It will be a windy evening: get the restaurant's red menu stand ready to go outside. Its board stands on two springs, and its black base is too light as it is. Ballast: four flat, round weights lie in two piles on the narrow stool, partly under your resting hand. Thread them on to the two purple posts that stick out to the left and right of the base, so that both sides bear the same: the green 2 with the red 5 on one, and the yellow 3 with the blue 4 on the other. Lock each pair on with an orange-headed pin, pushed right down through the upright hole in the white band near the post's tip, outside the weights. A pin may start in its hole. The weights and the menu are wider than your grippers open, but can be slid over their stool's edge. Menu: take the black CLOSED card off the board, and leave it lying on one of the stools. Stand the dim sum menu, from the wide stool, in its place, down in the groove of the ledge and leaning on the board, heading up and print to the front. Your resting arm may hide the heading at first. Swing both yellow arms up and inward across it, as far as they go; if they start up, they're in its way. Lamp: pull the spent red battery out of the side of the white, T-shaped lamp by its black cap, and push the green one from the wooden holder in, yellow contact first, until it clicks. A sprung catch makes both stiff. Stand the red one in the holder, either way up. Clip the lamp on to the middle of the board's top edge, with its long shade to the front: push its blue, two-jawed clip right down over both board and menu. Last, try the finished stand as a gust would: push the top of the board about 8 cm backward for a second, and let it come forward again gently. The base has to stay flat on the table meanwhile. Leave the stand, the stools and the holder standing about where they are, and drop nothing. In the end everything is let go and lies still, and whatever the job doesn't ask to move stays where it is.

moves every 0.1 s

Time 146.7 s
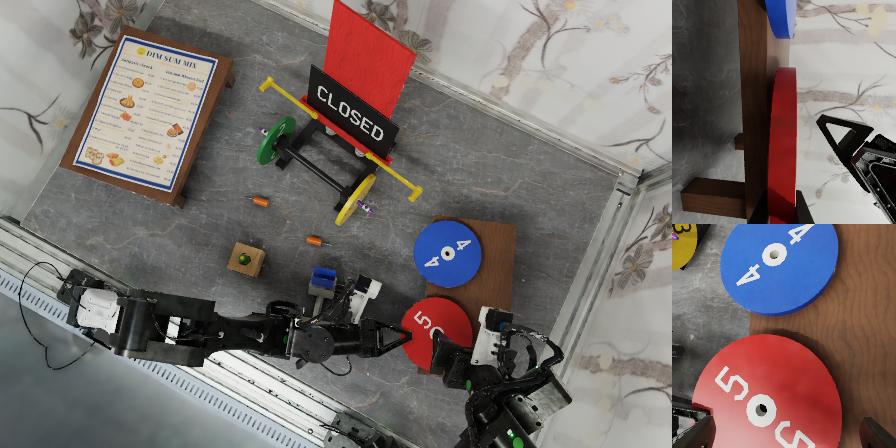C580 R553721240490581557597520489088 L533732239599510504510400501014

hold
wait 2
L499493498503502502490
L497486497505503505490
L486482506509504507490
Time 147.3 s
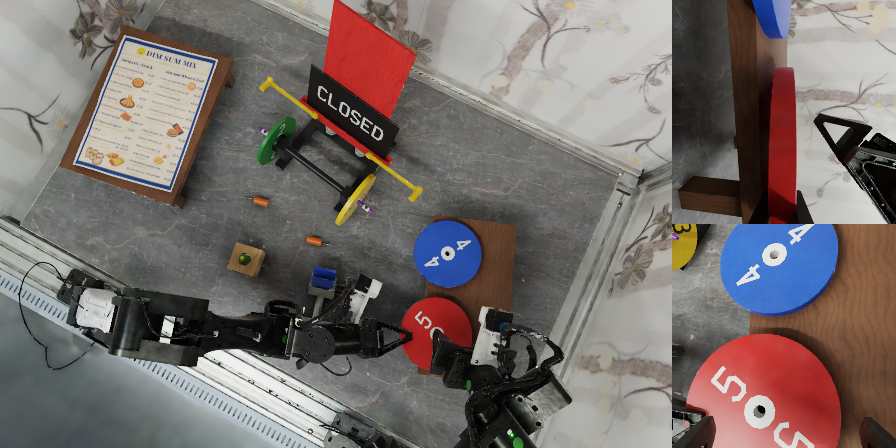C580 R553721240490581557597520489088 L533731239599511503512401499013

L475482515512504508490
L471482521513503507490
L471483526514502506490
L472485528515502506490
